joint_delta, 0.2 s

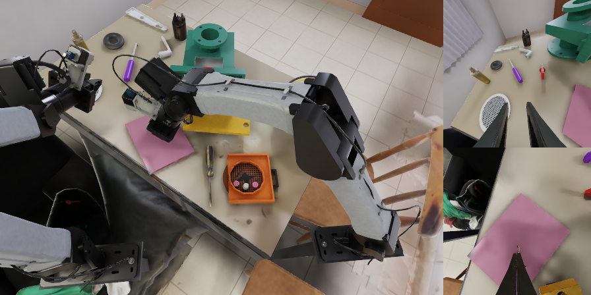R joints 54 137 114 -38 -7 -10, 322 171 61, 19 46 -87, 92 -40 -1, 3. L joints 13 93 43 22 28 34, 438 333 136, 86 -28 -42, -43 -85 -31, 30. Camera -26 46 605, 46 -7 -89, -8 -100 4

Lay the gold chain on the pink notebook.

R505534509508513498497
